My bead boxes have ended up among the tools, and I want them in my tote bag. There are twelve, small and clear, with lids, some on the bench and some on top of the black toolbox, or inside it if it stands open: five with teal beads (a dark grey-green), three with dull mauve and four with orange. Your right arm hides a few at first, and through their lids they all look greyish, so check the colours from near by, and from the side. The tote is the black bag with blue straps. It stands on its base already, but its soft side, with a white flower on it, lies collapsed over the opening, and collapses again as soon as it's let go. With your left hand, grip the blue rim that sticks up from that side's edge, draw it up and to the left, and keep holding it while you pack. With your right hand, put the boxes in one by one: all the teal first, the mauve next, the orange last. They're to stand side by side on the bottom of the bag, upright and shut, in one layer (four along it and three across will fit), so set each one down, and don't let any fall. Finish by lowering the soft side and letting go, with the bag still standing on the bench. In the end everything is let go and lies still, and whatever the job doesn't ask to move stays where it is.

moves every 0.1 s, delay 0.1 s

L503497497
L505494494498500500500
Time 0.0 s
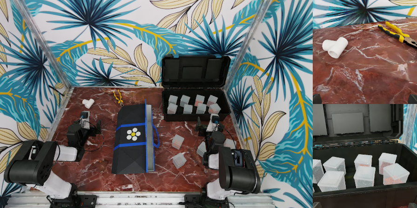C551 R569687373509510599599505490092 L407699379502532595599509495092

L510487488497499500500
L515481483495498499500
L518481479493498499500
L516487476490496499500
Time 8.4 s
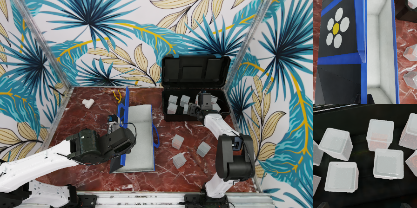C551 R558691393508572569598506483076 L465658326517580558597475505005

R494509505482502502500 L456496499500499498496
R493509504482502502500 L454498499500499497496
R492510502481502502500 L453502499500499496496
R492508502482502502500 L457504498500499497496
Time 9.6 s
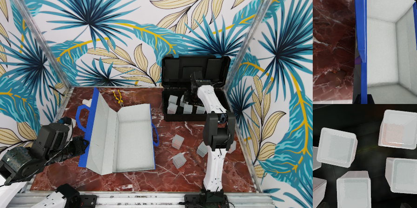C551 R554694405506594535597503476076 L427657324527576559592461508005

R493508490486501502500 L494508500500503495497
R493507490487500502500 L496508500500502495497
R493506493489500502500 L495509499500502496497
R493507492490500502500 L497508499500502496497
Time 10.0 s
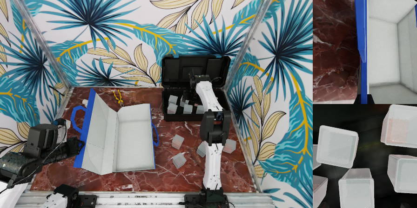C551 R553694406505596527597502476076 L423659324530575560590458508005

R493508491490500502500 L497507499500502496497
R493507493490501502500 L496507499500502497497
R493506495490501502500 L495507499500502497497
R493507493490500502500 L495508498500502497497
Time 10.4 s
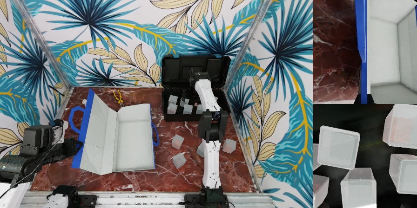C551 R552694407504597522597501475076 L421660324532574560589456507005

R493508489490500502500 L497507498500502497497
R494508486490500501500 L500506499500502497497
R495507487492500501500 L502505499
R495506489493500501500 L503504499
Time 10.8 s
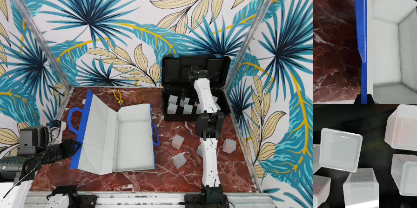C551 R552695408504598519597501475076 L419661323532573560589455507005

R496506489494500501500 L503504499
R496506491495500501500 L503504499
R496506492496500501500 L503504499
R497505494497500501500 L503502499
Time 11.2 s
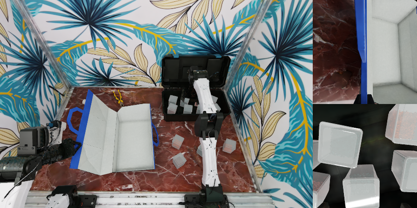C551 R551696406503599515597501475076 L419661323533573560589454507005

R499501497 L502501499
R500495501 L502500499
R500495501 L502500499
R501495502
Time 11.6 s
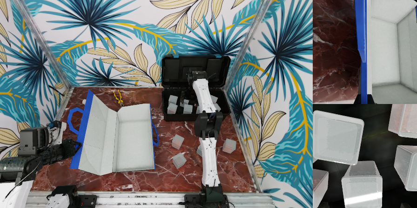C551 R550698405503599512597500475076 L420662324534573560588453507005

R501495502
R501495502
R501495502
R501495502
R501495502
R501496502
R500496502
R500497501
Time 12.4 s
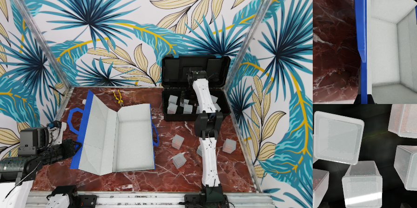C551 R550697405503599512597501475076 L420662324534573560588453507005

R501497501
R501497501
R501497501
R500497501
R500497501
R500497501
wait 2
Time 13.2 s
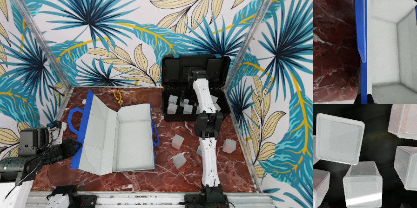C551 R550697405502599513597501475076 L420662324534573560588453507005

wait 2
R500503501
R499507502499499500500
R498514503498497500500
R497522504497496499500
R497534503494494499500
R497542504493493499500
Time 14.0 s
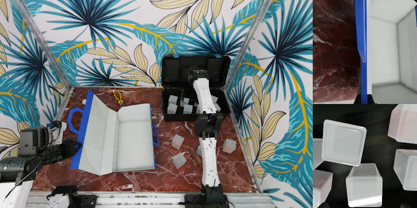C551 R550695406502599516597502476076 L420662324534573560588453507005

R497547502493494499500
R497547499492496499500
R498542497493497500500
R498526500497498500500
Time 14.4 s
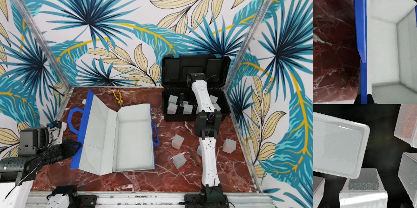C551 R550703406503599511598500479076 L420662324534573560588453507005

R498522500497498500500
R498515499498498500500
R498511498498498500490
R498512497497498500490
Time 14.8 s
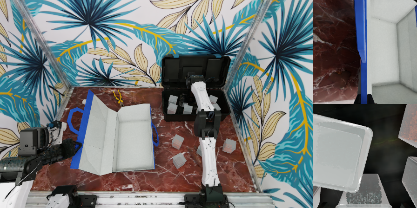C551 R550707407503599510598500479074 L420662324534573560588453507005

R498510496497498500495
R498509497497498500500
R498509497497498500500
R498509497498498500500
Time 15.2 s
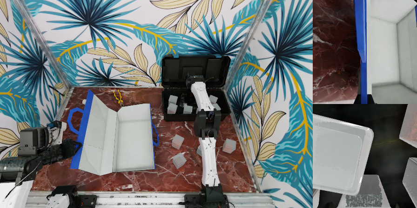C551 R550708407503599510598500480067 L420662324534573560588453507005

R498509497498499500474
R499508497498499500474
R499502499499499500486
R499501500500500500491
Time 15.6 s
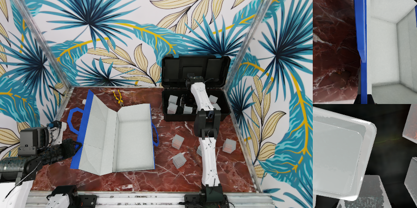C551 R550709406502600508598499481050 L420662324534573560588453507005

R499501500500500500491
R499501500500500500491
R499491500
R499481500501500500490
R499460500506496500490
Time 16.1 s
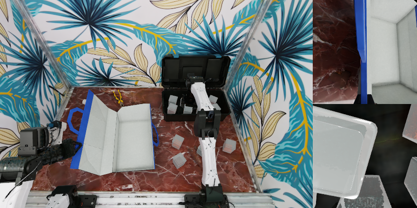C551 R550708406502600509598499481050 L420662324534573560588453507005

R500448496509492499490
R501438493511487497490
R501421495517483497490
R500413499521481497490
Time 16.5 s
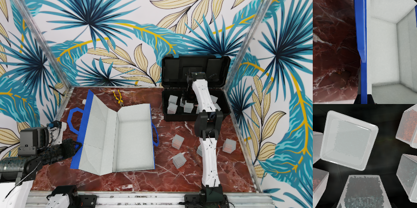C551 R549696406502599517599500489050 L420662324534573560588453507005

R501416499521480496490
R494429500520478496490
R488440499518477496490
R475457494514475496490
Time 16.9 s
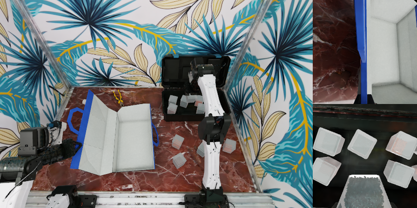C551 R549673405499594535600497509050 L420662324534573560588453507005

R463469492512474496490
R468481495509480497490
R466486497509480497490
R467487497509481497490
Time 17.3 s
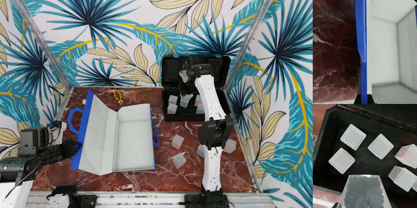C551 R538667401494592539594493532050 L420662324534573560588453507005

R473487497508484498490
R467483496509482498490
R464482495510481498490
R470483495509484499490
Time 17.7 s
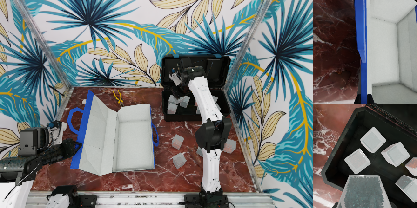C551 R529667398489592539586489549050 L420662324534573560588453507005

R466484494509482499490
R464484494509481499490
R470485495508484499490
R466485493508482499490
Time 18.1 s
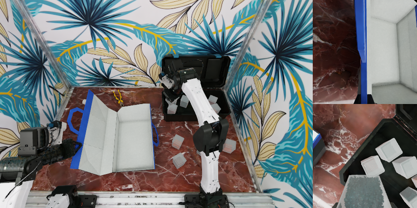C551 R517667394485591539575485565050 L420662324534573560588453507005

R464485492508481499490
R470486494508484499490
R466486493508482499490
R463486492508481499490
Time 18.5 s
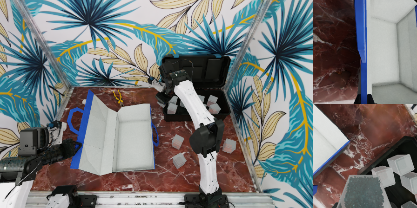C551 R508667391481591537562482576050 L420662324534573560588453507005

R469487495507484500490
R465487494507482500490
R462489495506481499490
R467493496505484499490
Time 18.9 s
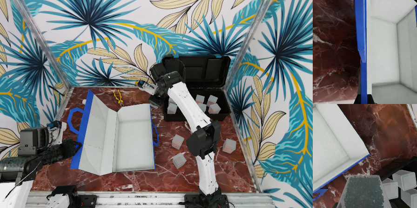C551 R496664386475589538545476586050 L420662324534573560588453507005

R463502493503482497490
R463509490501480495490
R471507494501484496490
R476518494498483495490
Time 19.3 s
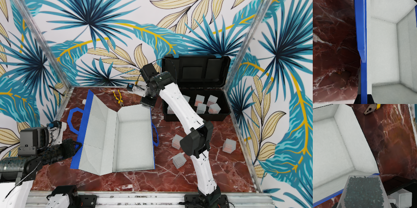C551 R485663384471589536526471592050 L420662324534573560588453507005

R483527494496483493490
R488526498496485493490
R491528499495487494490
R495525498495490495490
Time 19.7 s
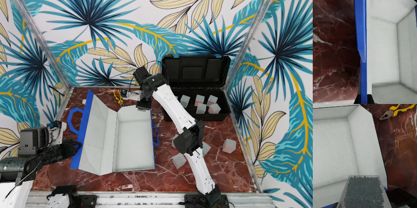C551 R479669382472591529510473596050 L420662324534573560588453507005

R498522498495492496490
R499519499496493497490
R498518501496494498490
R498517501497496498490
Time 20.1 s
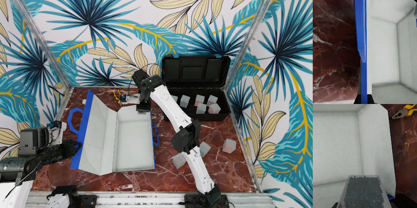C551 R479674381474594524501476597050 L420662324534573560588453507005

R499517502497497498490
R499516502497497498490
R499518502496497498490
R499518502496497498490
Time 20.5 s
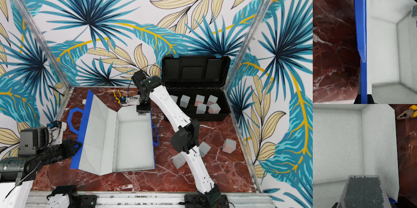C551 R479676381475594522497477597050 L420662324534573560588453507005

R500513501497498499490
R500507501
R500504501
R500503502
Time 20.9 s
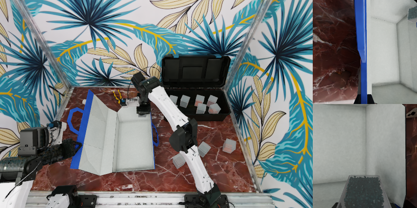C551 R478680381477595519493479598050 L420662324534573560588453507005

R500503502
R500503502
R500503502
R500502502
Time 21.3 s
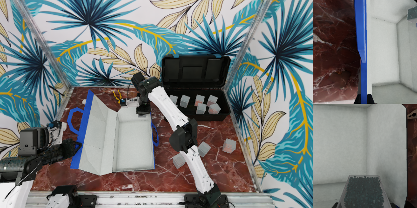C551 R478680381476595518493480598050 L420662324534573560588453507005

R500501502
R500502502
R500502502
R500502502
R500502501
R500502501
hold
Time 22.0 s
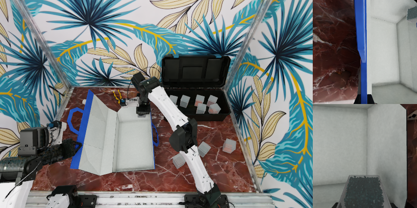C551 R478680381475595518493480598050 L420662324534573560588453507005

hold
hold
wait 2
R502504500498501498490
R503510499496500497490
